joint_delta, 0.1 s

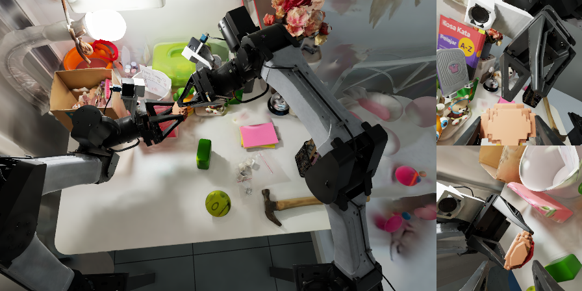R joints 27 134 136 -70 -52 6, 394 40 212, -16 81 -57, 44 -46 -77, 51. L joints -13 110 45 69 57 -27, 388 74 182, 33 -94 4, -87 -29 40, 55. Camera 55 -6 721, 41 -3 -91, -4 -100 2

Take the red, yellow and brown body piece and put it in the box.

R466517564376513379503 L519405508333358621489
